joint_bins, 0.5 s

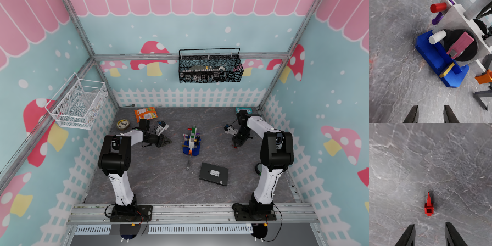R joints 1 114 86 -61 0 -44, 374 -296 45, 0 0 -100, 71 -70 0, 35. L joints -5 111 64 -19 56 26, 384 136 66, 16 -84 -51, -74 -45 51, 28. Camera -125 46 876, 63 -1 -78, -1 -100 0

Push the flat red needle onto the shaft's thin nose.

128 132 118 143 128 128 98 128 128 128 128 128 128 77
